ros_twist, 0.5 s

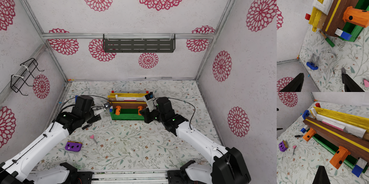R 300 -69 202, 51 69 -51, 62 -71 -34, 0. L 317 194 214, 72 -6 -70, -66 -36 -65, 72. Camera -117 -51 881, 64 0 -77, -1 -100 -1

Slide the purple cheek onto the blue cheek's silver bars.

right_twist: {linear: {x: -0.081, y: 0.049, z: -0.004}, angular: {x: 0.22, y: -0.30, z: 0.23}}
right_gripper: {position: 0.000}
left_twist: {linear: {x: -0.058, y: 0.084, z: -0.030}, angular: {x: 0.28, y: 0.32, z: -0.12}}
left_gripper: {position: 0.073}
